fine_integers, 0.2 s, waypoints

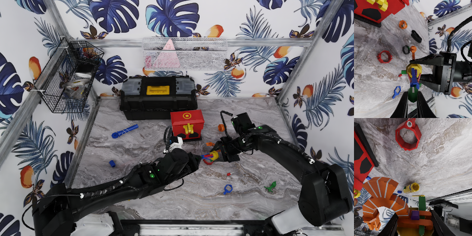R 276 -100 151, 5 62 -78, -93 -26 -26, 41. L 231 -19 207, 59 -64 -49, 0 -61 79, 14. Camera -122 54 900, 63 1 -78, 1 -100 0
27570,-10013,15089,-20719,14423,4428,4054,23108,-1868,20724,21394,3386,6969,1370

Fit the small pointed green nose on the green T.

27569,-10010,15091,-20718,14422,4430,0,23121,-1984,20906,21334,3385,6970,0
